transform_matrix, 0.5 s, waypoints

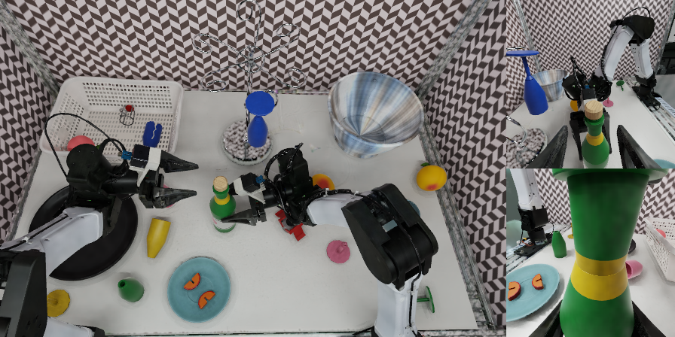R 306 41 104, -20 97 -14, 98 21 4, 60. L 306 102 240, 0 -100 1, -100 0 -5, 55. Camera -12 4 851, 49 -4 -87, -2 -100 3
right matrix: -0.071 0.978 -0.197 0.306 0.131 0.205 0.970 0.041 0.989 0.043 -0.142 0.104; gripper: 0.060
left matrix: -0.050 -0.999 -0.002 0.306 0.013 0.002 -1.000 0.102 0.999 -0.050 0.013 0.240; gripper: 0.055

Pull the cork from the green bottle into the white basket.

right matrix: -0.070 0.978 -0.195 0.306 0.131 0.203 0.970 0.041 0.989 0.043 -0.143 0.104; gripper: 0.020
left matrix: -0.017 -1.000 -0.005 0.304 0.013 0.005 -1.000 0.078 1.000 -0.017 0.013 0.231; gripper: 0.056
